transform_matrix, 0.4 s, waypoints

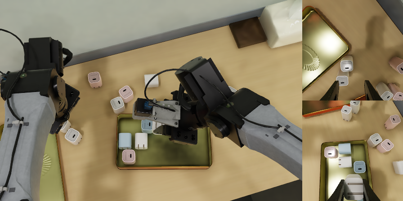R 293 -29 103, 21 57 -79, 94 -33 1, 29. L 385 180 99, 18 12 -98, 71 -71 4, 41. Camera 111 41 838, 31 -9 -95, -28 -96 0
right matrix: 0.257 0.943 0.211 0.293 0.750 -0.333 0.572 -0.029 0.609 0.012 -0.793 0.103; gripper: 0.029
left matrix: 0.686 0.706 0.176 0.385 0.697 -0.707 0.119 0.180 0.208 0.041 -0.977 0.099; gripper: 0.041

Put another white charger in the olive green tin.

right matrix: 0.221 0.960 0.172 0.275 0.761 -0.280 0.586 -0.022 0.610 0.001 -0.792 0.083; gripper: 0.019
left matrix: 0.670 0.733 0.118 0.375 0.723 -0.680 0.121 0.184 0.169 0.004 -0.986 0.071; gripper: 0.042
